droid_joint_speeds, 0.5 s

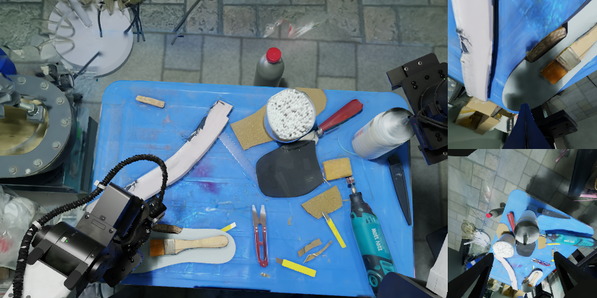R joints -11 117 126 -90 0 53, 401 -305 221, 14 -3 -99, -88 -45 -11, 94. L joints -25 73 41 -58 0 17, 163 152 59, -1 0 -100, -67 -74 0, 0. Camera 204 -33 826, 20 1 -98, 7 -100 0

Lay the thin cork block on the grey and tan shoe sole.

[0.00, 0.00, 0.00, 0.00, 0.00, 0.00, 0.00, 0.13, 0.30, 0.23, 0.05, 0.00, 0.40, 0.84]
